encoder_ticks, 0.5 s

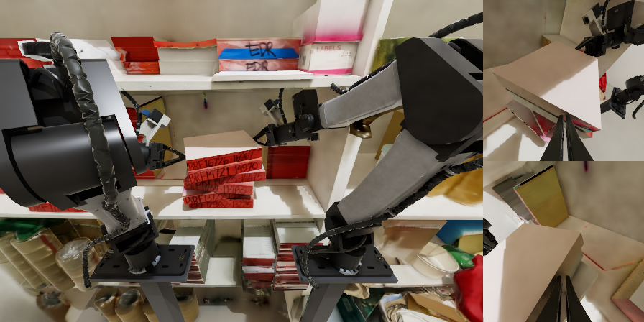R joints 12 73 40 -2 -46 -4, 307 -42 194, 42 82 -39, 76 -55 -34, 7. L joints 37 56 38 -76 69 78, 186 174 196, 54 -76 -35, -71 -64 28, 6. Camera -249 2 430, 87 0 -49, 1 -100 0
2179,2875,2507,2026,1524,2000,7,2475,2689,2479,1179,2835,2933,6

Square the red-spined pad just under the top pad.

2181,2691,2357,2012,1631,2036,8,2486,2737,2463,1318,2810,2819,7
